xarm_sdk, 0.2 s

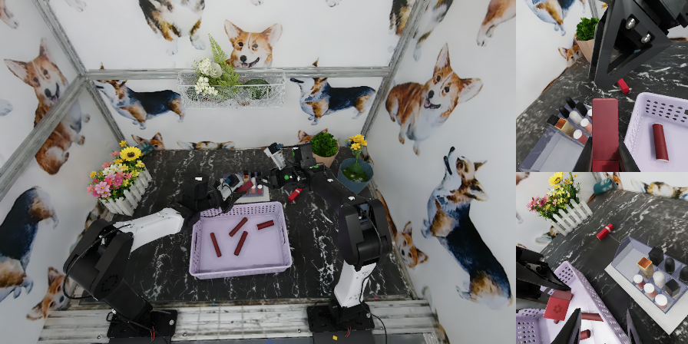R 419 -73 194, 26 84 -47, 73 -49 -48, 42. L 375 0 181, 52 -79 -33, -86 -47 -21, 20. Camera -129 -44 889, 64 -2 -77, -3 -100 0
right.set_servo_cartesian([418.8, -73.3, 193.6, -134.3, -48.2, 18.7])
right.set_gripper_position(381)
left.set_servo_cartesian([375.5, 0.3, 181.1, -148.1, -66.9, -90.8])
left.set_gripper_position(180)

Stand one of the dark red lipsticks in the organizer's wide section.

right.set_servo_cartesian([425.6, -60.6, 204.7, -131.0, -49.2, 11.2])
right.set_gripper_position(384)
left.set_servo_cartesian([403.9, 14.2, 197.5, -126.1, -73.3, -109.6])
left.set_gripper_position(58)
